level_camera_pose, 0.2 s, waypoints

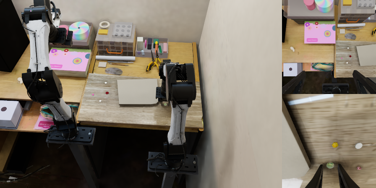R 126 1043 731, 1 100 -2, 100 -1 -8, 31. L -344 741 833, 2 89 45, 100 1 -7, 95. Camera 1056, 0 80 60, 100 0 0
R532761433501600498600499492031 L414685458502589545600501493095

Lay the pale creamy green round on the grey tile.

R532761434501600499600499493005
